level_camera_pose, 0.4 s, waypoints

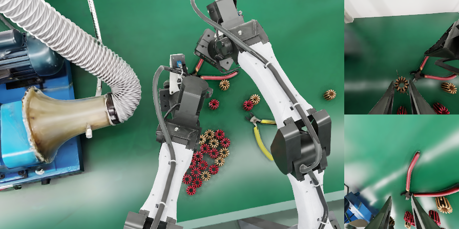R 85 943 369, -31 93 19, 83 37 -42, 37. L 9 924 292, -12 64 76, 99 3 13, 26. Camera 1012, 0 98 21, 100 0 0
R521736342469593519583537458037 L502731323488564576599503513026

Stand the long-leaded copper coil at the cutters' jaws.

R521736342469593519583536458037 L502741329492561578600500510020
